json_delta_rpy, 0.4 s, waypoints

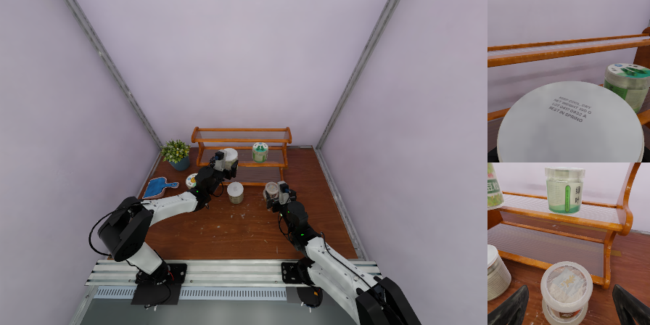R 307 -199 143, 95 24 -21, 25 -97 3, 90. L 435 23 225, 91 -42 -3, -42 -91 -1, 81. Camera -51 -62 780, 64 2 -77, 0 -100 -2

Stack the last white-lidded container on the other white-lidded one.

{"right": {"position": {"x": 40.1, "y": 17.7, "z": 41.3}, "rotation": {"roll": 3.4, "pitch": -6.4, "yaw": -3.7}, "grip": 1.00}, "left": {"position": {"x": -64.6, "y": -10.6, "z": 17.1}, "rotation": {"roll": -4.7, "pitch": -6.1, "yaw": -4.8}, "grip": 0.82}}
